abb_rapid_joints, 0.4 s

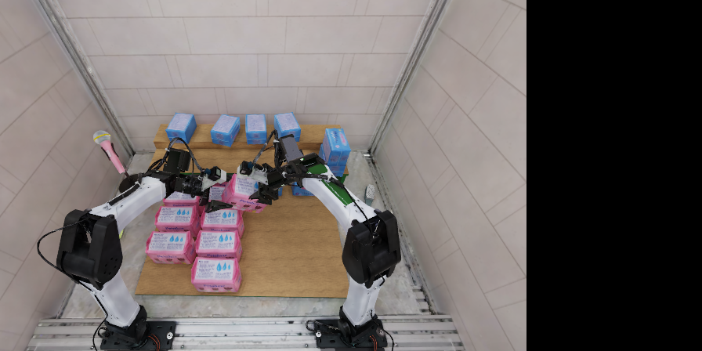R joints 24 105 95 -47 -43 -55, 362 -16 225, 9 78 -61, -99 1 -13, 69. L joints -15 104 78 -28 61 59, 372 52 198, 5 -92 -40, 99 -1 16, 92. Camera -105 -59 860, 64 0 -77, -1 -100 -1
T_ROB_R: MoveAbsJ [24.5,105.0,95.3,-46.9,-43.0,-55.4], vmax, fine, tool0;
T_ROB_R: g_MoveTo 69.3;
T_ROB_L: MoveAbsJ [-14.5,103.5,78.3,-28.0,60.5,59.3], vmax, fine, tool0;
T_ROB_L: g_MoveTo 92.4;

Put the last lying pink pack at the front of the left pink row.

T_ROB_R: MoveAbsJ [24.7,104.6,95.4,-46.1,-42.5,-54.7], vmax, fine, tool0;
T_ROB_R: g_MoveTo 28.0;
T_ROB_L: MoveAbsJ [-9.0,102.5,81.8,-41.4,63.5,69.2], vmax, fine, tool0;
